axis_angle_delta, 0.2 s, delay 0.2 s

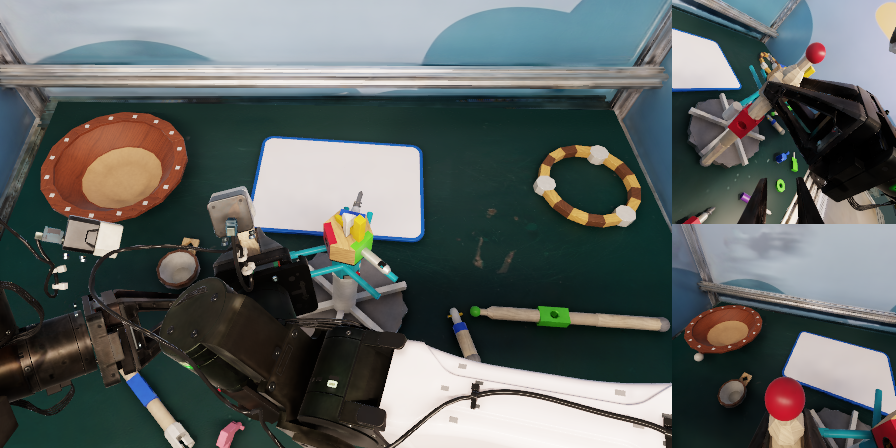R 274 96 249, 92 23 -32, 27 -96 6, 18. L 206 157 234, 45 -86 -24, -52 -47 71, 23. Camera 4 10 703, 54 -1 -84, -1 -100 1

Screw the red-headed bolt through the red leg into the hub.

right position: 0.6 -2.0 2.7; rotation: 0.88 -0.46 -0.14 5.3; gripper: 0.0
left position: 0.0 0.0 0.0; rotation: 0.30 -0.87 -0.38 0.1; gripper: 2.3
